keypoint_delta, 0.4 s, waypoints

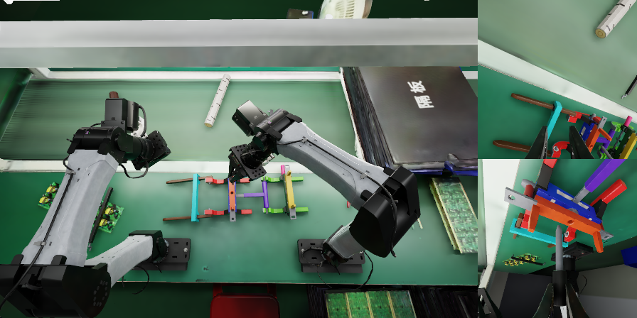R -26 605 192, -52 81 -28, 53 5 -85, 14. L -232 595 266, 19 93 32, 85 -32 43, 23. Camera 773, -1 92 38, 100 2 0

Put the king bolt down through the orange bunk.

R496514492504494476490490499 L500500500504499502496501498
